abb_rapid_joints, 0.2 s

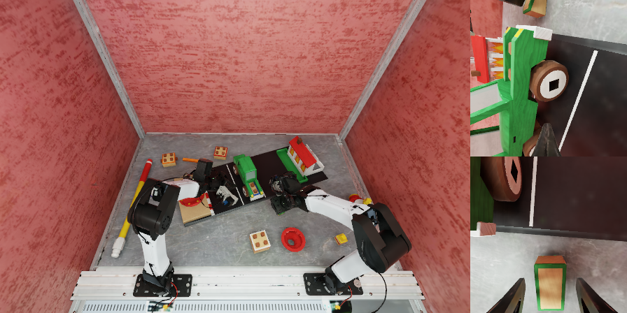R joints 29 90 49 -25 1 4, 302 -144 38, 36 17 -92, 42 -91 0, 52. L joints -19 109 57 7 42 113, 379 49 60, 26 -81 -53, -36 43 -83, 0. Camera -119 58 886, 63 -1 -78, -1 -100 1
T_ROB_R: MoveAbsJ [28.7,90.4,49.1,-25.3,1.2,3.7], vmax, fine, tool0;
T_ROB_R: g_MoveTo 52.1;
T_ROB_L: MoveAbsJ [-19.0,109.4,56.7,6.9,42.5,112.9], vmax, fine, tool0;
T_ROB_L: g_MoveTo 0.0;

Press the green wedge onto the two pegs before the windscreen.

T_ROB_R: MoveAbsJ [28.8,91.6,48.9,-25.0,1.3,3.7], vmax, fine, tool0;
T_ROB_R: g_MoveTo 51.3;
